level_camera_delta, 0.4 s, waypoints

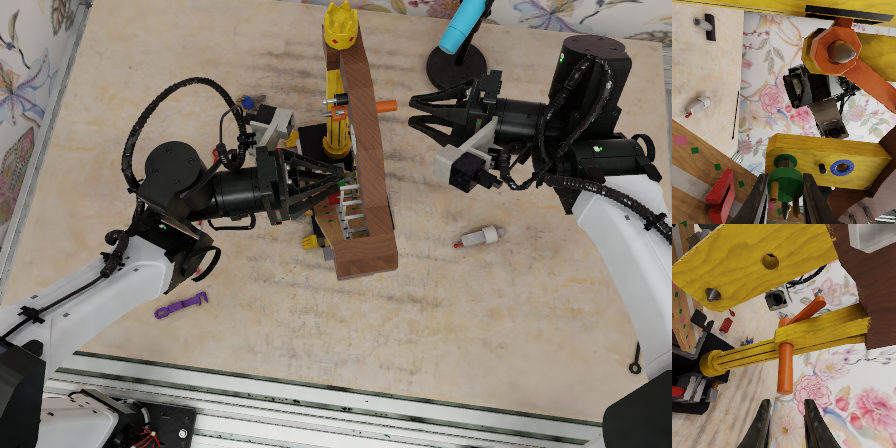R 100 518 278, -94 22 26, -7 -89 46, 24. L -5 543 199, 99 2 15, 1 -100 10, 24. Camera 764, -1 97 25, 100 1 0

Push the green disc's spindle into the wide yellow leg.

R500500500500500500499 L504500501500500500513
